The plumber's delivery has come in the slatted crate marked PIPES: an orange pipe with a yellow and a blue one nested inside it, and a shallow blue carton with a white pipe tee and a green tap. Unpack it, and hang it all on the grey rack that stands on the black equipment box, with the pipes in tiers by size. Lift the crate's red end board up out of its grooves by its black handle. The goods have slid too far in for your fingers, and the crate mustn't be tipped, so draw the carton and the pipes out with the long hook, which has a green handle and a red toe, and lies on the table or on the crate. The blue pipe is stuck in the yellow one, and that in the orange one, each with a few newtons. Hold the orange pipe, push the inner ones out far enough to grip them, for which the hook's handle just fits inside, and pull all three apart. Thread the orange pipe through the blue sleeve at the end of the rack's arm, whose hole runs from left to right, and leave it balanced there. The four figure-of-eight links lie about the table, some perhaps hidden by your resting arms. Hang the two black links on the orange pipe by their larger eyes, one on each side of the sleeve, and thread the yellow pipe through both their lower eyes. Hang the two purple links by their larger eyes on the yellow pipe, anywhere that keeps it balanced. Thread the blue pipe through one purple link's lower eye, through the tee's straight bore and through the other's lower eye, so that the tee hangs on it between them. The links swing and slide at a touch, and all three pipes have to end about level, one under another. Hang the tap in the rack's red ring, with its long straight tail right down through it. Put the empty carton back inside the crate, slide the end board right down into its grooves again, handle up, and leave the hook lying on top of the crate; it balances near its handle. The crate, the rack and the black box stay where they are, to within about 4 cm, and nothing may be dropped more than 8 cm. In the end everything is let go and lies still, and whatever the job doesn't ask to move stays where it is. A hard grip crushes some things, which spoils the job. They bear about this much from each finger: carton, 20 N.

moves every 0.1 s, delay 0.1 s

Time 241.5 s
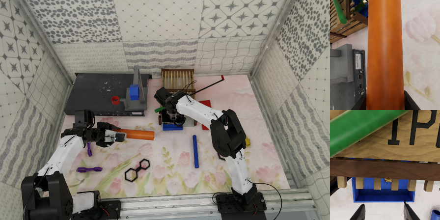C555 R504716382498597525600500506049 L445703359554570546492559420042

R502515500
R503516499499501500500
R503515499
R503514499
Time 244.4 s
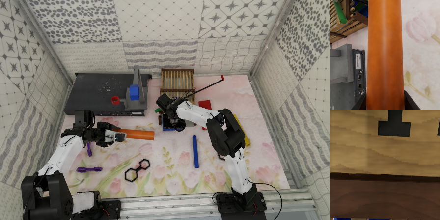C555 R506727382498597525600501505049 L445703359554570547492559420042

hold
hold
hold
hold
R498499496
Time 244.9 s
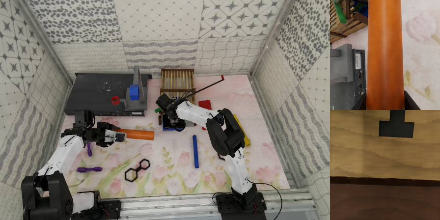C555 R506727382498597525600501505049 L445703359554570547492559420042

R498499494500501501500
R497500484
R497499476501501501500
R498497463
R495495453499500500500
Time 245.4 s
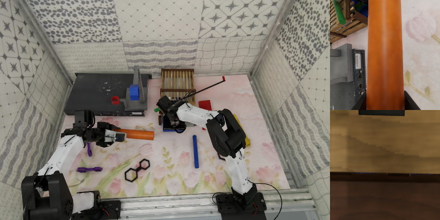C555 R506729379497596527600502503049 L445703359554570547492559420042

R494496450
R495495451
R496493454
R497493454
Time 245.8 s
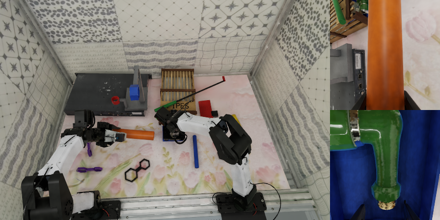C555 R505730366498597525600502503049 L445703359554570547492559420042

R497494457
R498494462
R499494468
R500494473500501499500
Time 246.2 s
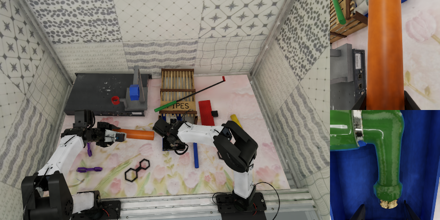C555 R505730353497597525600502503049 L445703359554570547492559420042

R501494477
R501494479
R503494480499499499500
R503494482
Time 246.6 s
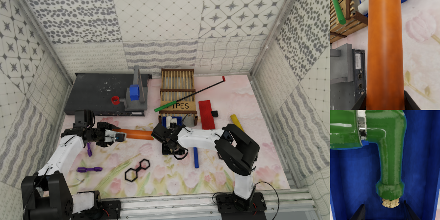C555 R504730349497597526600502502049 L445703359554570547492559420042

R503495482
R503495482499498498500
R502495481499497498500
R503495481499497498500
